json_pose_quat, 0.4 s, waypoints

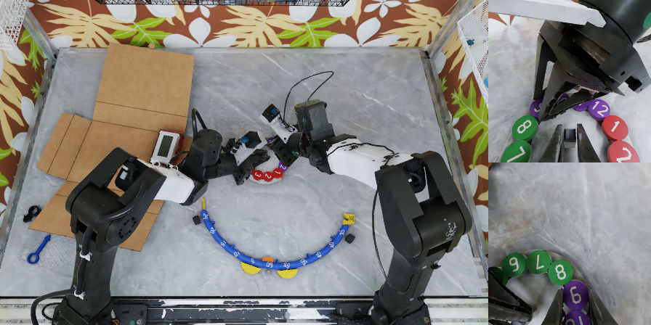R 426 -87 30, 45 48 -75, 73 -68 0, 25. L 382 -58 38, 35 -87 -34, -93 -37 0, 11. Camera -4 -2 854, 41 -1 -91, -1 -100 0
{"right": {"position": [0.426, -0.087, 0.030], "rotation": [0.140, -0.857, -0.375, -0.325], "gripper": 0.025}, "left": {"position": [0.382, -0.058, 0.038], "rotation": [0.320, 0.678, -0.460, 0.476], "gripper": 0.011}}

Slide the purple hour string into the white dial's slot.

{"right": {"gripper": 0.040}, "left": {"rotation": [0.326, 0.675, -0.463, 0.474], "gripper": 0.000}}
